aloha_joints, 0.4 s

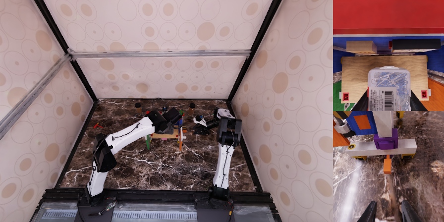R joints -11 141 107 -77 -53 -108, 417 -253 34, -5 82 -57, 99 -2 -11, 36. L joints -55 121 117 -66 -22 -47, 337 -48 178, 49 -4 -87, -5 -100 2, 49. Camera -121 -72 885, 64 2 -77, 2 -100 -1
[-0.951, 2.108, 2.041, -1.147, -0.378, -0.821, 0.52, -0.197, 2.468, 1.869, -1.336, -0.917, -1.886, 0.38]

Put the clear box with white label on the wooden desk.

[-0.943, 2.116, 2.013, -1.122, -0.398, -0.826, 0.05, -0.197, 2.468, 1.869, -1.336, -0.917, -1.886, 0.37]
